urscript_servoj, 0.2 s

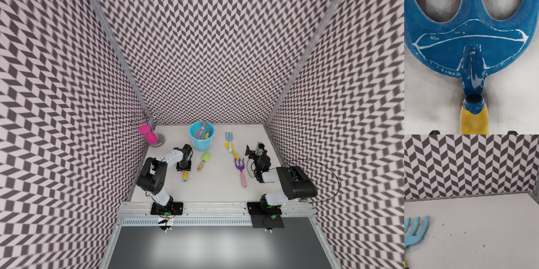R joints 3 88 14 69 7 2, 378 -308 137, 99 -8 -11, -8 -100 -2, 93. L joints -20 95 54 -49 0 -21, 249 211 24, -2 1 -100, -1 -100 -1, 50. Camera -113 67 888, 64 1 -77, 0 -100 -2
servoj([0.0437, 1.5393, 0.2462, 1.2011, 0.1257, 0.0328]) # right
rq_move(0) # right
servoj([-0.3573, 1.6503, 0.9437, -0.8633, -0.0082, -0.3589]) # left
rq_move(118) # left

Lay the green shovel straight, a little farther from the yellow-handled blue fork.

servoj([0.0607, 1.5021, 0.2768, 1.0679, 0.1431, 0.0415]) # right
servoj([-0.3590, 1.6314, 0.9671, -0.9203, -0.0081, -0.3610]) # left
rq_move(117) # left
